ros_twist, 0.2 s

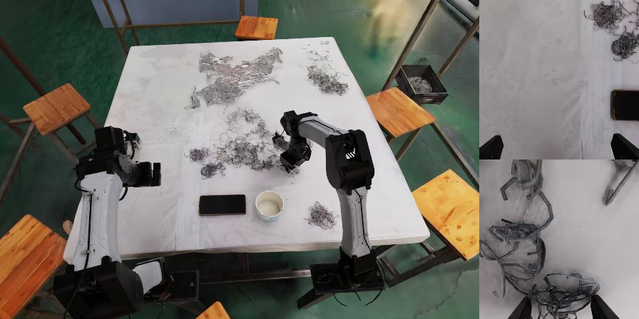R 405 -182 14, -4 -3 -100, 56 -83 1, 52. L 272 322 207, 43 0 -90, 1 -100 0, 94. Camera -139 37 868, 57 -1 -82, -5 -100 -2

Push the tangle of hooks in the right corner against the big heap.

right_twist: {linear: {x: 0.022, y: 0.014, z: 0.000}, angular: {x: 0.00, y: 0.00, z: -0.09}}
right_gripper: {position: 0.052}
left_twist: {linear: {x: 0.000, y: 0.000, z: 0.000}, angular: {x: 0.00, y: 0.00, z: 0.00}}
left_gripper: {position: 0.095}
